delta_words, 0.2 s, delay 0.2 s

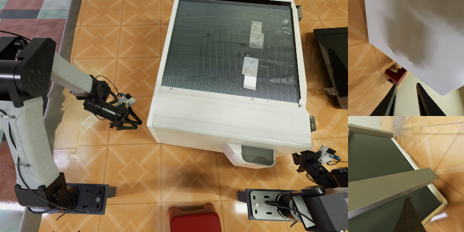R 491 731 136, -24 47 85, 19 88 -43, 0. L -155 640 209, 82 50 -28, 55 -80 21, 39. Camera 887, -1 93 36, 100 1 0

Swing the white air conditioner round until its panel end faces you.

R right 83 up 66 away 19 tipaway 4 cw 1 tipright 16 open 80 L left 45 up 75 away 7 tipaway 10 ccw 10 open 53
